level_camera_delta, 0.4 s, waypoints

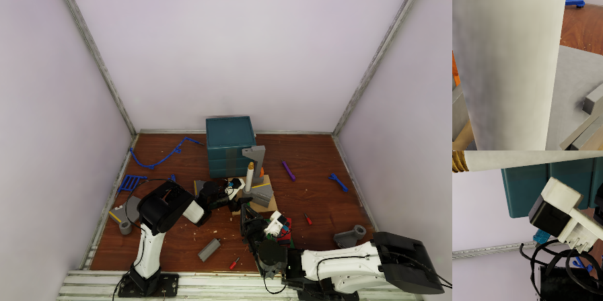R 64 666 302, -30 7 95, -9 99 -10, 21. L 87 807 442, 91 19 37, 38 -2 -92, 63. Camera 874, 0 77 64, 100 0 0

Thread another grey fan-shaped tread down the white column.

R500500500500500500499 L500495501501500499501
